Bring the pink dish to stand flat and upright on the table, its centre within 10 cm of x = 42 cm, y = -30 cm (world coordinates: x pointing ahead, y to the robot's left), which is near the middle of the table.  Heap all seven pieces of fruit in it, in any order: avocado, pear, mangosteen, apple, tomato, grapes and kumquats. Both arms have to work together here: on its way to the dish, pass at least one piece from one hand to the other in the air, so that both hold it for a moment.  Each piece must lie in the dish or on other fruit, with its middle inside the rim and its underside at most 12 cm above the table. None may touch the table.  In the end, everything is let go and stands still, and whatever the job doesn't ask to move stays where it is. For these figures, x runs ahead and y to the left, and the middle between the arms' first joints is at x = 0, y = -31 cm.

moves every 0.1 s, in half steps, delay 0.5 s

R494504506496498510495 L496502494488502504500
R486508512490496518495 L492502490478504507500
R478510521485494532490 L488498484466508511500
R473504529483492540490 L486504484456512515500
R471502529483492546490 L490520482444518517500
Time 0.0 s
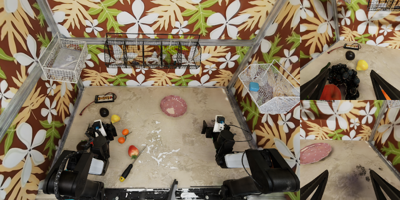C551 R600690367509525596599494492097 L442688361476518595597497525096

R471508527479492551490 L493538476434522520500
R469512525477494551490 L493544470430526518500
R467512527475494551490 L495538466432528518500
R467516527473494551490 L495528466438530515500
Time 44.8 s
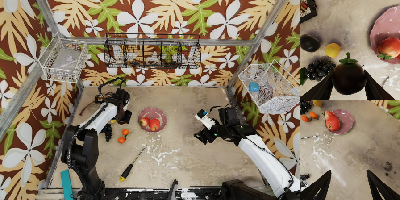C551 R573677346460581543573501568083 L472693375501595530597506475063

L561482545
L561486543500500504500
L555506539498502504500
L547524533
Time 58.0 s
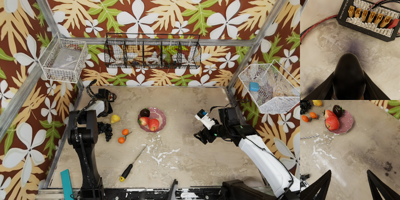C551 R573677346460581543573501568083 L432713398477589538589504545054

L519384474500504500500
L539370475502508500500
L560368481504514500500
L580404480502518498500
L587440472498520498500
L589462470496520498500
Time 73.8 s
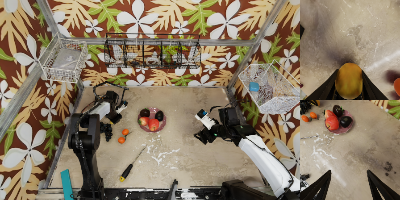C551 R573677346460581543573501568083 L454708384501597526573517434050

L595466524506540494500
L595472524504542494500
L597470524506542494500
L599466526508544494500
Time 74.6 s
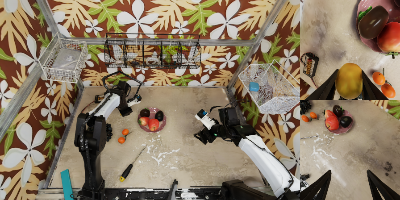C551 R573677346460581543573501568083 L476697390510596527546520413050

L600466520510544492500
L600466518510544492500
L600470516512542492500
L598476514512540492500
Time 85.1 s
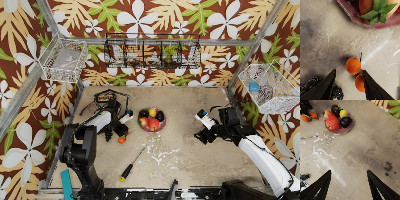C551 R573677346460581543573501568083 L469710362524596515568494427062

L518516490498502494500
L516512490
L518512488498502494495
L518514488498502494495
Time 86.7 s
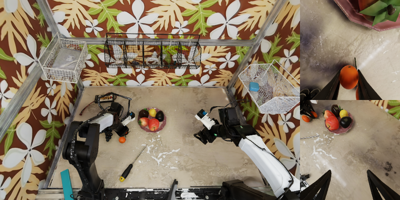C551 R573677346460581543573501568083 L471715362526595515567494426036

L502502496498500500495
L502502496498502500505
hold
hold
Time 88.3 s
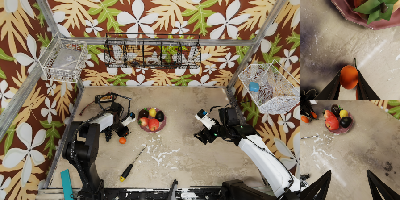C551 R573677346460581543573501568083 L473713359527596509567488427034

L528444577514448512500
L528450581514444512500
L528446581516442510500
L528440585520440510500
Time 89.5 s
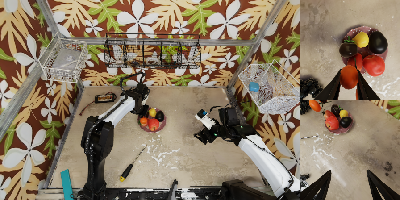C551 R573677346460581543573501568083 L499690384512595530594499466034

L481516540522466503500
L479508543524474501500
L481506542524480501500
L483502538522484503500
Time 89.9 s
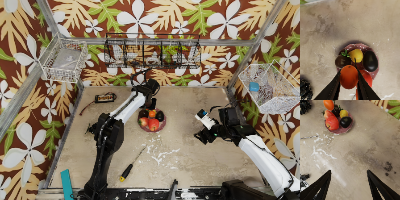C551 R573677346460581543573501568083 L508691393505593537599501484034

L483498532518488504500
L481500524514490506500
L480504520512490506500
L478506517510490508500
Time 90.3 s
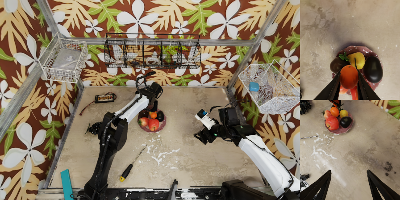C551 R573677346460581543573501568083 L508697394501592539600502494034

L476510515508492508500
L476508513506492508500
L476506513506492508500
L476504511506494510500
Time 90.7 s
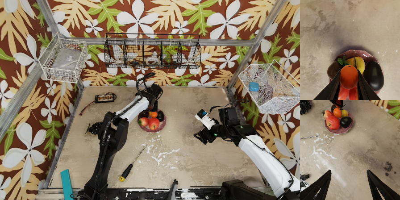C551 R573677346460581543573501568083 L509699396502590543600500496034

L476502511506494510518
L476500511506494510518
L478494515508494508512
L472494515506492508500
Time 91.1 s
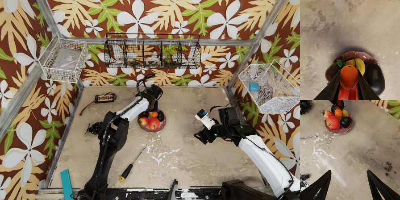C551 R573677346460581543573501568083 L509700396502590544600500497035

L478494513506494508500
L482494508504496506500
L486496506
L490498504
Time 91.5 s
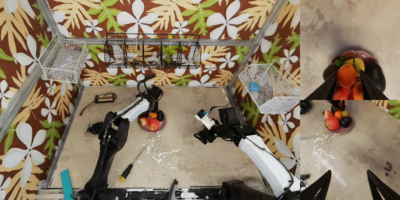C551 R573677346460581543573501568083 L509701396501590544600500496051

L496496504
L502494502
L506494500
L506494500
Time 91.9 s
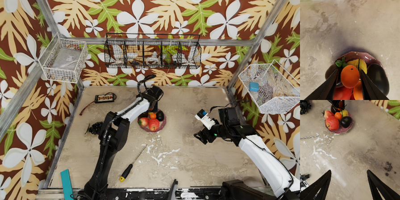C551 R573677346460581543573501568083 L507701397497589546600504499051

L506494500
L506494500
L506496500
L506496500
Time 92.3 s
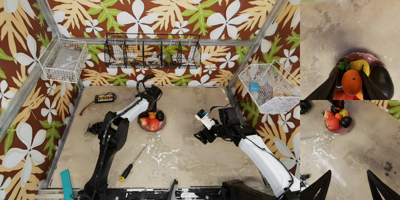C551 R573677346460581543573501568083 L506701397496589546600505499051

L506496500
L506496500
L504496502
L504496502
L504496502
L504496502
L502496502
L502496502
L502496502
L502496502
L502496502
L502496502
L500496502
L500496502
L500496502
L502496502
L500496502
L500476498
L502456494
L502418488500496498500
L498382482
L481380470498484494540
L465394455494474492540
L441434441490466492525
L427468442488460492505
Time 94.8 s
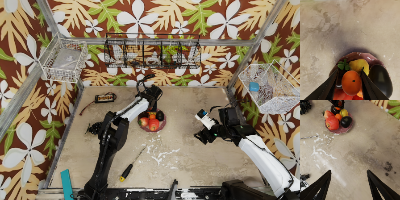C551 R573677346460581543573501568083 L506699397497589545600505499051

L417496442486456490500
L409516446486452490500
L411522452488450490500
L419518454490448488500
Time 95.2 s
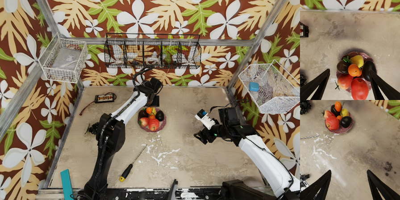C551 R573677346460581543573501568083 L504683395497589546600500506093

L425512458494448488500
L425512458496446488500
L423512458498446488500
L421514458498444490500
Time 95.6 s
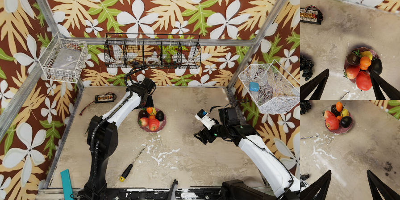C551 R573677346460581543573501568083 L491684387491592539596498527095

L421516458498444492500
L423516458498444492500
L421518456498446494500
L421518456498448496500
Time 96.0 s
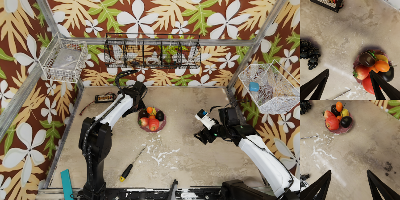C551 R573677346460581543573501568083 L479687381486593533586495550095

L419518456498450496500
L425518458498454498500
L443512465498464500500
L453510467498470502500
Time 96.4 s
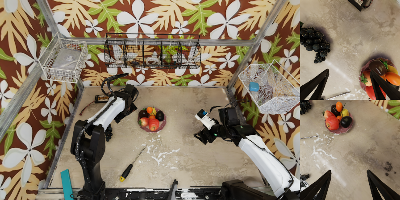C551 R573677346460581543573501568083 L466690375482595527568493573095

L459510469498474502500
L455512467498476502500
L457510471498478504500
L463506475498482504500
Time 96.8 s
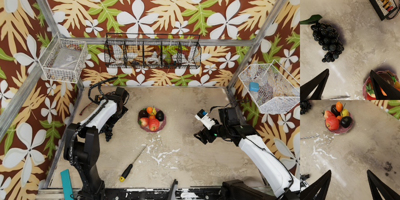C551 R573677346460581543573501568083 L457692371479595523553492585095

L469506477496486504500
L469506475496488504500
L469508473496488506500
L471506473496488506500
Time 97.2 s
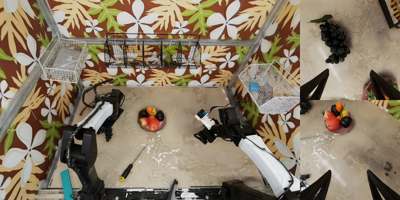C551 R573677346460581543573501568083 L452693368478595521544490589095

L473506475496488506500
L477504479496490506500
L480504480494492506500
L484502480494494506500
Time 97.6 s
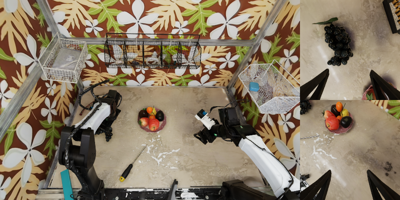C551 R573677346460581543573501568083 L449694367477595521540490591095

L484502480494494506500
L484502480494494506500
L484502480494494506500
L486502480494496504500
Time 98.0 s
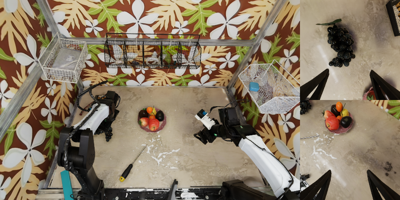C551 R573677346460581543573501568083 L448694367477595521538489592095

L490502482494496504500
L494502488
L498502494
hold
hold
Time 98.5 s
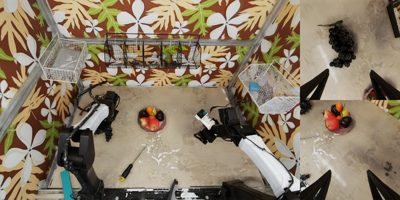C551 R573677346460581543573501568083 L447694366475595519536490593095

hold
hold
L498518504
L494536506
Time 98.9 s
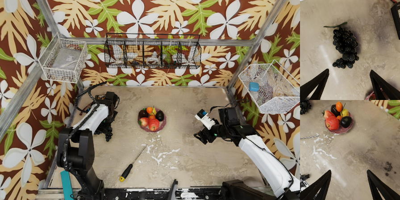C551 R573677346460581543573501568083 L446694364474595517535493593095

L486558512
L482570520
L487560522
L491558524
L493548524504506498500
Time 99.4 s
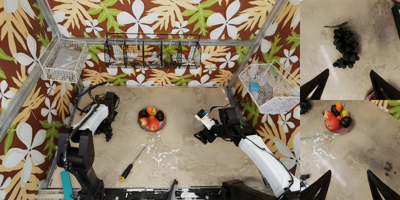C551 R573677346460581543573501568083 L445696364474595517535493593095

L493548522502506498500
L492548518
L498538518
L500534514
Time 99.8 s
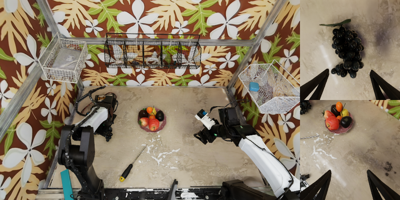C551 R573677346460581543573501568083 L443704364473595516533493594095

L500534512
L498536510
L498538510
L500532508
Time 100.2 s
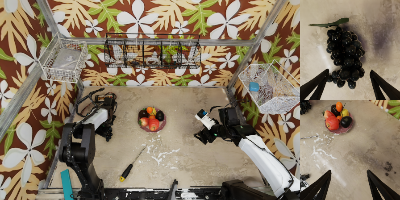C551 R573677346460581543573501568083 L441708366473595518533492594095

L502526508
L504522506
L504522504
L504522504
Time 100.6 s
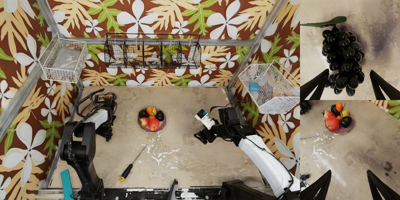C551 R573677346460581543573501568083 L440711367473595518534492594095

L502524504496504498495
L502524502496504498495
L502516502498502498490
L502506502500502498490
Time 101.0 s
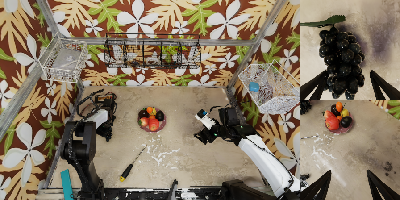C551 R573677346460581543573501568083 L440711367473594519534491594095

L502502504502500498490
L502502502500500498490
L502502500500500498490
L504500502502500498490
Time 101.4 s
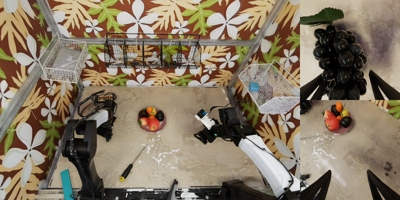C551 R573677346460581543573501568083 L440714367473595517535493593088

L504500504502500498490
L504500504502500498490
L504500504502500498490
L504500504502500498490
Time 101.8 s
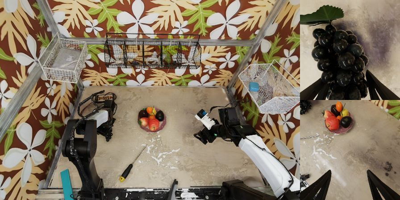C551 R573677346460581543573501568083 L440715367473595517535493593073

L502500502502500498490
L502500502502500500490
L502500502502500500495
L500500502502500500495
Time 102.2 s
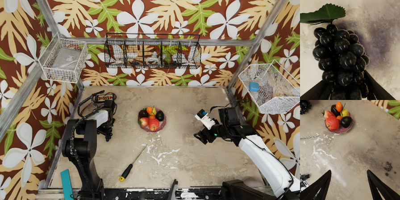C551 R573677346460581543573501568083 L440715367474595517535493593064

L500500502500500500495
L504478500500500500505
L506456498
L516426496498510498500
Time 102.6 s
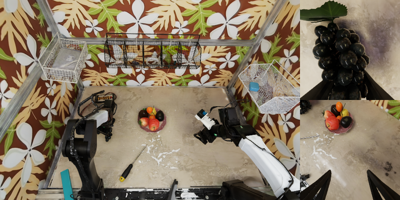C551 R573677346460581543573501568083 L440715368474595517535493593061

L522396495496520498500
L538386503494534496500
L554390505492544496500
L566416500488552494500
L570436490484554494500
